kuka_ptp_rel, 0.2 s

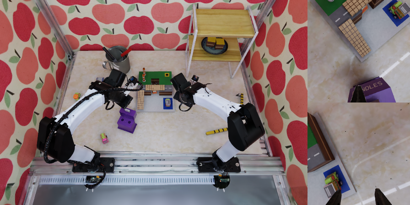R joints 34 91 63 -40 18 60, 325 -150 112, 46 -7 -89, -46 -87 -17, 47. L joints -26 82 63 -47 7 11, 290 139 147, 31 -29 -91, -64 -77 2, 0. Camera -177 -2 968, 48 1 -87, 0 -100 -1

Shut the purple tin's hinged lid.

R: PTP_REL {A1 -3.46, A2 -2.99, A3 -2.74, A4 -2.40, A5 -2.37, A6 1.71}
R: GRIP(47.7)
L: PTP_REL {A1 -2.52, A2 0.39, A3 1.76, A4 -2.54, A5 -1.28, A6 -2.35}
